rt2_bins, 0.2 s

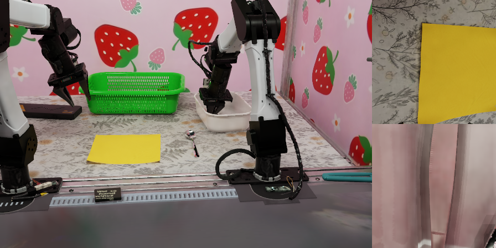R 395 -222 28, 23 14 -96, 13 -99 -12, 10. L 243 182 147, 12 -33 -94, 0 -94 33, 49. Camera -891 -11 514, 92 -9 -37, -10 -100 0

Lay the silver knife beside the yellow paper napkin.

0 128 127 161 128 129 125 255 128 128 128 128 128 128 129
